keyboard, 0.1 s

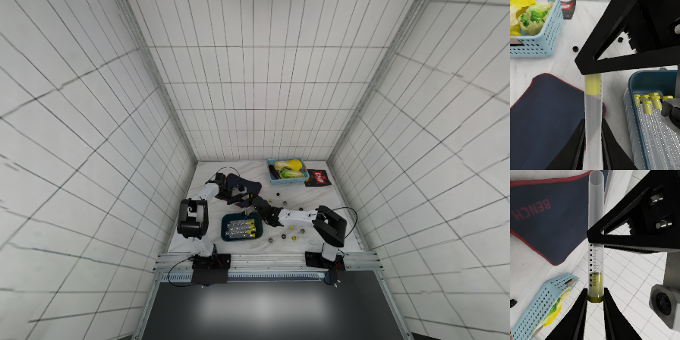R -22 771 451, -40 36 84, -58 -81 7, 21. L -85 810 447, 76 64 6, 8 0 -100, 18. Camera 923, 0 76 64, 100 0 0

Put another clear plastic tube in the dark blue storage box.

R> x16 L> a2 j1 x15
